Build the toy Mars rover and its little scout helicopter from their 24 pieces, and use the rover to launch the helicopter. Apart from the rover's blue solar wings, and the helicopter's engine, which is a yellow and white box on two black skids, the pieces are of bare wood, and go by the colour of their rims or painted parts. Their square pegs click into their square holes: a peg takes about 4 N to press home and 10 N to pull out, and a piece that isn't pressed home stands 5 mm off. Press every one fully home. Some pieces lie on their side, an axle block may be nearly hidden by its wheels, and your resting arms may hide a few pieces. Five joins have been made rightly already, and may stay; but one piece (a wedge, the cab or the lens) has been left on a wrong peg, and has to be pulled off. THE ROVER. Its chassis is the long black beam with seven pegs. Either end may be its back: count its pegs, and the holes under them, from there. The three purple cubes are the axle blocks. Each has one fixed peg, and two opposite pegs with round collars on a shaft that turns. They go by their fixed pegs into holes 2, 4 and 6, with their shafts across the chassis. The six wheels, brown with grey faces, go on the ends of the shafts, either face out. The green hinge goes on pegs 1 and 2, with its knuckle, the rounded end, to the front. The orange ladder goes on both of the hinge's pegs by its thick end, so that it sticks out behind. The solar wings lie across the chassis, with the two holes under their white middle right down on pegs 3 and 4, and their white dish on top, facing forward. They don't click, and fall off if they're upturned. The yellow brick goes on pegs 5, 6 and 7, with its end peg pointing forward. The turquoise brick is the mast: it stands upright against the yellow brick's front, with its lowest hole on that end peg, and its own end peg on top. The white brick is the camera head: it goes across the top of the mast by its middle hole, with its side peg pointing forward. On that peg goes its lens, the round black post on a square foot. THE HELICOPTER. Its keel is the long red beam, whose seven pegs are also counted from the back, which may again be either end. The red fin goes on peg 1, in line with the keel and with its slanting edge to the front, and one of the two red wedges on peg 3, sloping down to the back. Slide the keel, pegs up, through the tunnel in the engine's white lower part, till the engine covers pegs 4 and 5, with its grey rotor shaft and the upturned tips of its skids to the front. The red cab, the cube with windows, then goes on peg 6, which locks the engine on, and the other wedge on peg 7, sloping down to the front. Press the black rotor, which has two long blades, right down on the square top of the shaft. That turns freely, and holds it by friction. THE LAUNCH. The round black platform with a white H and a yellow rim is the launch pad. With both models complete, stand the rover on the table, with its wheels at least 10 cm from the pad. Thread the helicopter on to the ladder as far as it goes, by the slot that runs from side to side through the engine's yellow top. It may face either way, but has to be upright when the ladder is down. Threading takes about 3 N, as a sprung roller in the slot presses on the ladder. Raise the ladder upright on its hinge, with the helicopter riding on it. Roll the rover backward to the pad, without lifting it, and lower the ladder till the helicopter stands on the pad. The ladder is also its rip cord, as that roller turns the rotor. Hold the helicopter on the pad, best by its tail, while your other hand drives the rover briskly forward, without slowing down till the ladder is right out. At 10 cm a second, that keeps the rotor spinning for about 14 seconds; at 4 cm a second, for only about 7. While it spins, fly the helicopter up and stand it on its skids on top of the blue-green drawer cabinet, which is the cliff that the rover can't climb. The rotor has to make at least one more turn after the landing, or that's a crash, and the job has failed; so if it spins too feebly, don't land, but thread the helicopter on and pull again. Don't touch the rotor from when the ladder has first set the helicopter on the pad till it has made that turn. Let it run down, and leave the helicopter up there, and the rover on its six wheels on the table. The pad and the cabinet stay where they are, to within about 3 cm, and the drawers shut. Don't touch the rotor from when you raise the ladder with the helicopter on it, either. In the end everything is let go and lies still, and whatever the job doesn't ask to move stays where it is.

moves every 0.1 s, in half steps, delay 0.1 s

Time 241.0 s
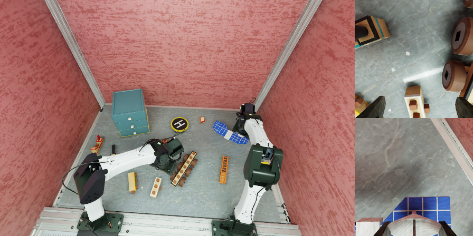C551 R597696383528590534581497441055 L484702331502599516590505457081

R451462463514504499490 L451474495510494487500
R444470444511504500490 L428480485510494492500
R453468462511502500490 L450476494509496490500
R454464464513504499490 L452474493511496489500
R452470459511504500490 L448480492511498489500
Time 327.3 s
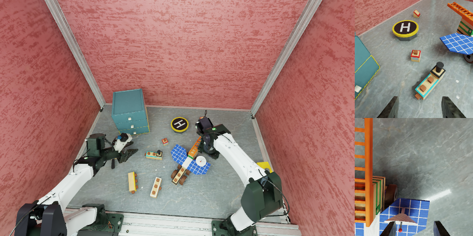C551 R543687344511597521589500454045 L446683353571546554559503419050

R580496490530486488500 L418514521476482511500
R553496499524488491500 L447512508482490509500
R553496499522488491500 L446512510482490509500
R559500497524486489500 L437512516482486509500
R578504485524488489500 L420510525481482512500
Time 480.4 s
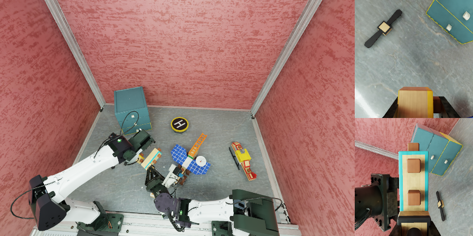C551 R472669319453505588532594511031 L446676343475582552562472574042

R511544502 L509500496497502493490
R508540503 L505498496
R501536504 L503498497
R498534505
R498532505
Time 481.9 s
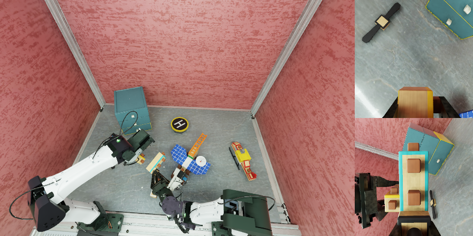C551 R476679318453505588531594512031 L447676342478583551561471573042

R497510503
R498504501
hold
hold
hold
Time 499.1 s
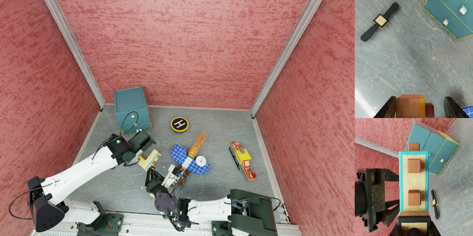C551 R471672319452508588537592512031 L448674342479582553561469573056

R495480508502500510490 L515510490492504497500
R495480508502500510490 L513510490492504497500
R495480508502500510490 L513510490492504497500
R495480508502500510490 L513510490492504497500
R493480505502500510490 L513510490492504497500
R493482503501498508490 L512510491492504497500
R494484502501498508490 L510510494494504496500
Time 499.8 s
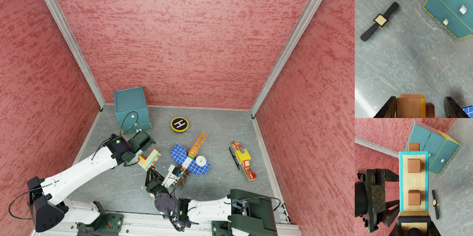C551 R471672319452507587535593512031 L449675342480583552561469573056

R494486502 L510508494495502498500
R495488504 L507506495
R497492503 L506504498
R498496501 L503504501
R498500501 L503502501
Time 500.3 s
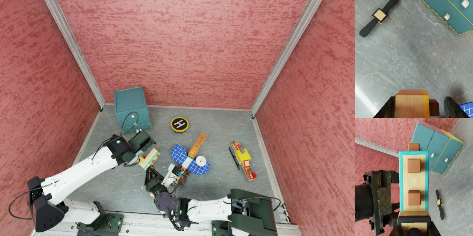C551 R470670319451505587533594513031 L450675341482584551561469573056

hold
hold
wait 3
L503480490502500499506
L507464480502500499506
L508452471
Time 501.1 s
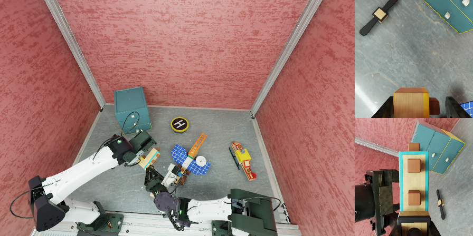C551 R470670319451505587532594513031 L451674340482584551561469573060

L503450469
L494460474496512506500
L488468481492526507500
L490476485490540508500
L495474482489550504500
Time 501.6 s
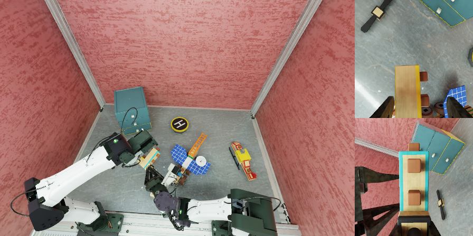C551 R470670319451505587532594513031 L454666336487585550569471567061

L500468483492556501500
L504468483496560500500
L509472484498562501500
L514474486502562499500
L519476488504562499500
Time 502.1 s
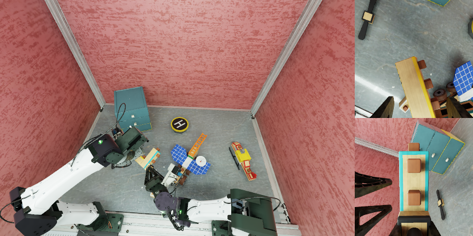C551 R470670319451505587532594513031 L454662332501588548585475545061

L522476489507562497500
L522480489510562498500
L522480489514560497500
R529496508503504490490 L520486490514556499500
R559492514505506481490 L521490492514550499500
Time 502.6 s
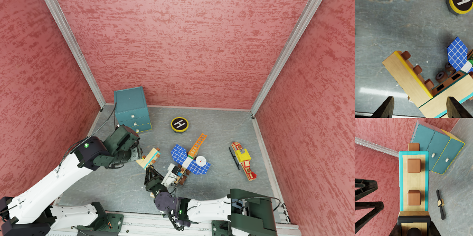C551 R470670319451505587532594513030 L456658329518587547596473512061

R585486521509508473490 L519492495514546497500
R572488515507506478490 L516494498512532498500
R570498516510502470490 L516492498514534497500
R575516516512498459490 L520490496518538495500
R570522514511498461490 L518490495516534496500
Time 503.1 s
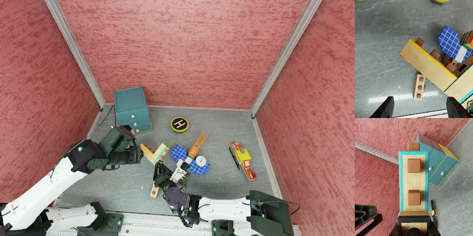C551 R482666323455506589543589516030 L459657327528585545596474489061

R565516511515492460490 L520486496519540495500
R555516509517486455490 L522486496524544495500
R554522507519480450490 L524486495528550495500
R547522505524478450490 L525484492532552494500
R532522498524472452490 L528480495534552493500
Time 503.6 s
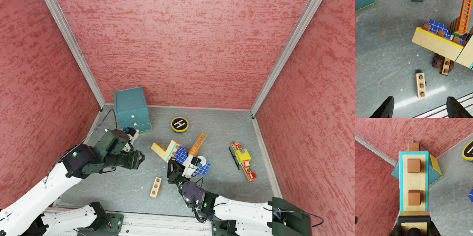C551 R495667328454508589562575525030 L461656325538581545590477464061

R521522494526470451490 L530482495536554494500
R513516489529468454490 L531482497538554494500
R508510486531466458490 L531482497540552493500
R504508483533466459490 L531478497543550494500
R502502482535466463490 L533476496545550493500
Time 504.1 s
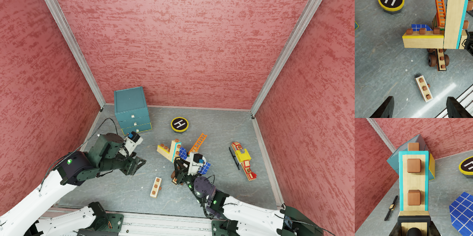C551 R501671329444510582574550544031 L463656322551574544575486436061

R498496479538466466490 L533476496547550493500
R498492477542466469490 L532478494547550493500
R497488475542466471490 L530476495548548492500
R496482474546466474490 L530474495550546491500
R494476472547466477490 L528474495551546493500
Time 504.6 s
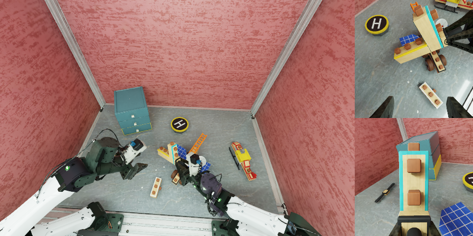C551 R501672328432510573573522565031 L467655320563565543555502416061

R494476472550468479490 L528474495553546492500
R493476471550468479490 L529474497553544492500
R495474470552470480490 L528476495555544492500
R495472470552470480490 L528474494557542491500
R494472468553470482490 L526472494557542493500
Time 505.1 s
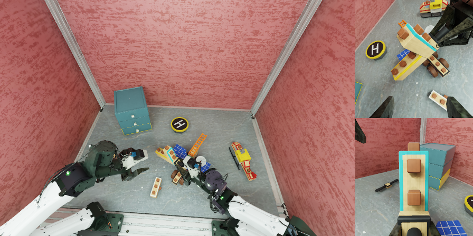C551 R500670326422506562561493579031 L469656319573555540532524408061

R494472468554472483490 L523470493559540492500
R494470468556472483490 L524470495559538492500
R495472470556474485490 L521474494559538492500
R494474472556474485490 L521472492561538491500
R492474473556476485490 L519472493561536491500
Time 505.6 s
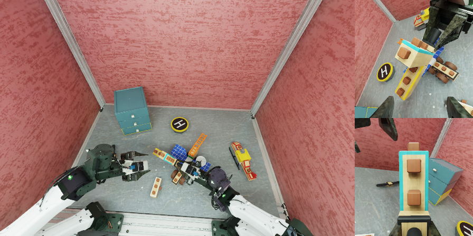C551 R499667323413500549544460580031 L472655318581544537511552415061

R492472473556476485490 L520472490563536491500
R491466476558478488490 L518472491563536491500
R491462478558478490490 L516474492563534491500
R490458480561478491490 L514472492563534491500
R491454482561480491490 L513474490565532492500
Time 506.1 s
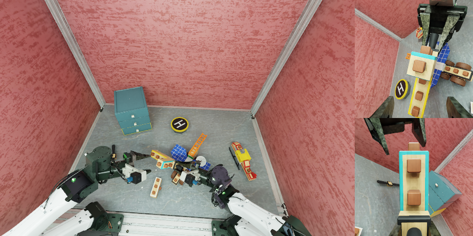C551 R498666321407499538530436571031 L474655317587535534498573431061

R489454483561480491490 L513472489565532492500
R487458484561482491490 L510474487567532491500
R486462486561484491490 L508474488567530491500
R487464488560484494490 L506476489567528491500
R486464491558486495490 L508476486565528492500
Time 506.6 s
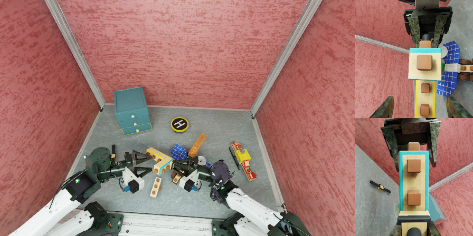C551 R495661319403495525517414548031 L475655317592525529489590459061

R486464492554488496490 L506476487561526491500
R488468492546490497490 L504478488552522491500
R489472494538492498490 L502482489538516492500
R490476495534494500490 L500484489525512492500
R489478498532496498490 L501486491517508493500
